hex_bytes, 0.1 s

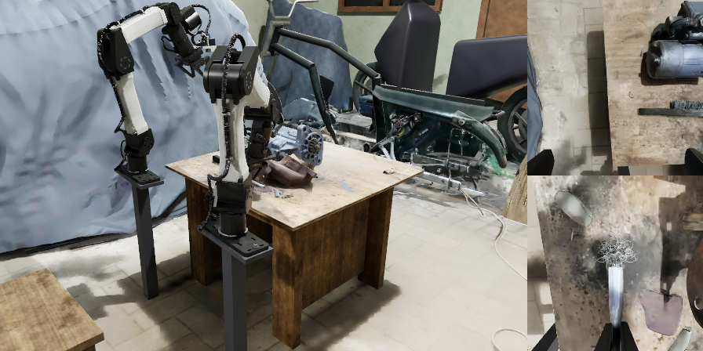R -39 457 1228, -20 94 28, 82 0 58, 6. L -229 205 1593, 38 88 29, 64 -2 -77, 94. Camera 509, 0 35 94, 100 0 0

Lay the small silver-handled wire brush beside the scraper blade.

82A808790800800800FFF800800800800800800000
